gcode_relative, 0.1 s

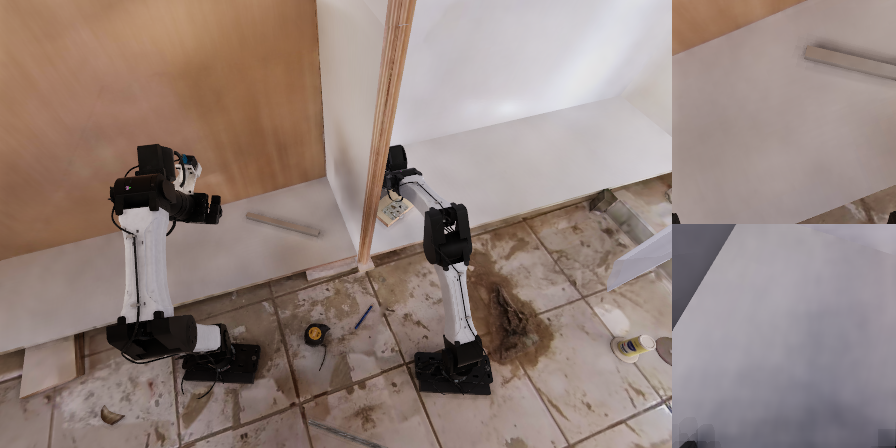R 583 -75 91, 53 48 -70, 67 -74 1, 88. L 274 347 316, 46 -2 -89, -2 -100 1, 95. Camera -184 4 992, 54 1 -84, 4 -100 1

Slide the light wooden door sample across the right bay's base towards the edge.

T1 G91 G1 X-8.9 Y-6.8 Z1.4 A-1.7 B1.9 C0.0 S88.2
